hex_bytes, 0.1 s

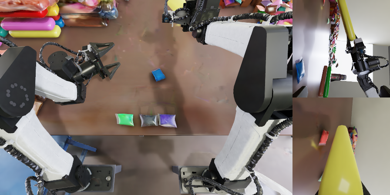R 164 358 563, -10 35 93, -5 -94 35, 33. L -126 406 371, 79 1 61, -5 -99 9, 93. Camera 549, 0 91 42, 100 0 0

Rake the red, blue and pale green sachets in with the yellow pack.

7E88108A97CB7EF80AFFF800800800800800800001
